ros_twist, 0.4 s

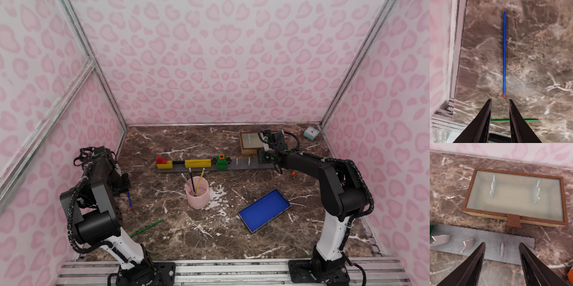R 472 -182 69, 62 10 -78, 15 -99 -1, 57. L 283 445 76, 4 4 -100, 38 -92 -2, 29. Camera -117 58 883, 63 0 -77, -1 -100 -1

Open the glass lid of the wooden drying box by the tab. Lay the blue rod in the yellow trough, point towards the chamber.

right_twist: {linear: {x: -0.008, y: -0.008, z: -0.009}, angular: {x: -0.01, y: 0.02, z: -0.03}}
right_gripper: {position: 0.059}
left_twist: {linear: {x: 0.000, y: -0.001, z: -0.001}, angular: {x: 0.00, y: 0.00, z: 0.00}}
left_gripper: {position: 0.028}
